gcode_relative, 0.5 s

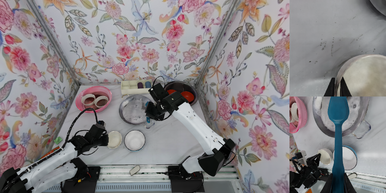R 241 -89 265, 24 41 -88, -22 -86 -46, 19. L 191 189 62, 46 -20 -86, -9 -98 18, 9. Camera -125 -64 872, 64 0 -77, -1 -100 0

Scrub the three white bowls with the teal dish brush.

T1 G91 G1 X0.0 Y0.0 Z0.0 A0.0 B0.0 C0.0 S0.0
T2 G91 G1 X0.0 Y0.9 Z-4.8 A0.3 B0.1 C0.0 S0.0
